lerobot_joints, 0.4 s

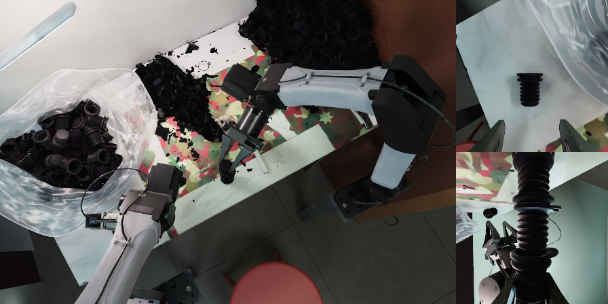R joints 34 109 71 -45 -66 99, 209 14 122, -46 79 -40, -86 -50 1, 29. L joints -37 80 43 -61 -31 -105, 193 272 61, 22 47 -85, 91 -41 1, 58. Camera 51 91 798, 26 -13 -96, -45 -89 0
{"right_j1.pos": 33.6, "right_j2.pos": 108.7, "right_j3.pos": 71.1, "right_j4.pos": -45.1, "right_j5.pos": -66.0, "right_j6.pos": 98.5, "right_grip.pos": 31, "left_j1.pos": -37.3, "left_j2.pos": 79.6, "left_j3.pos": 43.3, "left_j4.pos": -61.1, "left_j5.pos": -30.8, "left_j6.pos": -105.3, "left_grip.pos": 63}

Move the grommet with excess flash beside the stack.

{"right_j1.pos": 33.6, "right_j2.pos": 108.9, "right_j3.pos": 70.4, "right_j4.pos": -43.8, "right_j5.pos": -65.8, "right_j6.pos": 99.7, "right_grip.pos": 26, "left_j1.pos": -30.6, "left_j2.pos": 80.8, "left_j3.pos": 36.7, "left_j4.pos": -49.8, "left_j5.pos": -31.3, "left_j6.pos": -97.4, "left_grip.pos": 63}
